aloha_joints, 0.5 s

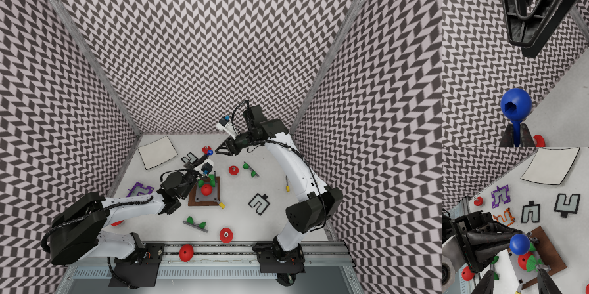R joints 21 100 109 -67 -47 -20, 333 -47 327, 8 82 -56, 83 -36 -42, 38. L joints -49 85 36 56 -20 44, 332 15 275, 87 -48 10, -31 -70 -64, 5. Camera -45 -55 799, 63 1 -77, 0 -100 -1
[-0.855, 1.490, 0.622, 0.975, -0.351, 0.760, 0.06, 0.359, 1.751, 1.909, -1.167, -0.827, -0.345, 0.42]

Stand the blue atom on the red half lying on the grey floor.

[-0.856, 1.490, 0.621, 0.997, -0.339, 0.762, 0.00, 0.372, 1.758, 1.910, -1.148, -0.815, -0.330, 0.42]
